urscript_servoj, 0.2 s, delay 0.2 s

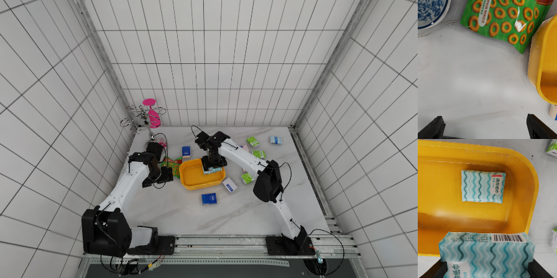R joints 46 134 131 -82 4 30, 332 29 124, 10 2 -99, 28 -96 1, 69. L joints -5 76 62 -66 -1 -20, 247 284 140, 16 0 -99, 24 -97 4, 90. Camera -120 48 890, 65 1 -76, 0 -100 -1
servoj([0.8112, 2.3362, 2.2850, -1.4365, 0.0663, 0.5260]) # right
rq_move(67) # right
servoj([-0.0889, 1.3296, 1.0768, -1.1557, -0.0160, -0.3424]) # left
rq_move(9) # left

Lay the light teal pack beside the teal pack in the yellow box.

servoj([0.8374, 2.4222, 2.3511, -1.4852, 0.0974, 0.5973]) # right
rq_move(78) # right
